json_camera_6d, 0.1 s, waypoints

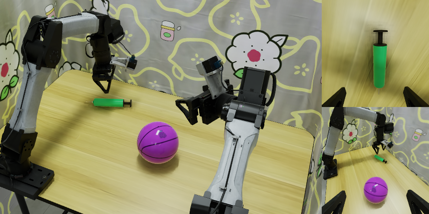R 82 -27 966, -64 -23 73, 75 -39 53, 94. L -191 -86 1394, 8 80 59, -5 60 -80, 87. Camera 907, 1 -78 -63
{"right": {"position": [0.082, -0.027, 0.966], "rotation": [-0.162, -0.891, -0.424, 0.751, -0.390, 0.533], "gripper": 0.094}, "left": {"position": [-0.191, -0.086, 1.394], "rotation": [0.995, -0.034, -0.093, -0.054, 0.598, -0.800], "gripper": 0.087}}

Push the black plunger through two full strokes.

{"right": {"position": [0.082, -0.027, 0.966], "rotation": [-0.162, -0.892, -0.423, 0.744, -0.392, 0.541], "gripper": 0.094}, "left": {"position": [-0.192, -0.117, 1.374], "rotation": [0.992, -0.042, -0.119, -0.064, 0.640, -0.765], "gripper": 0.095}}
